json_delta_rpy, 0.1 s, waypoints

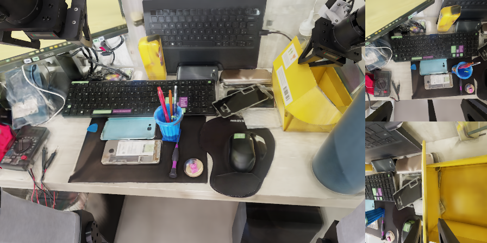R 415 -221 166, 37 36 -85, 1 -92 -39, 23. L 278 252 303, 47 -1 -88, 0 -100 2, 92. Camera -80 1 530, 64 10 -77, 9 -99 -5

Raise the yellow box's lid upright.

{"right": {"position": {"x": 2.8, "y": 7.0, "z": -4.5}, "rotation": {"roll": 2.1, "pitch": -1.6, "yaw": -0.1}, "grip": 0.20}, "left": {"position": {"x": 0.0, "y": 0.0, "z": 0.1}}}
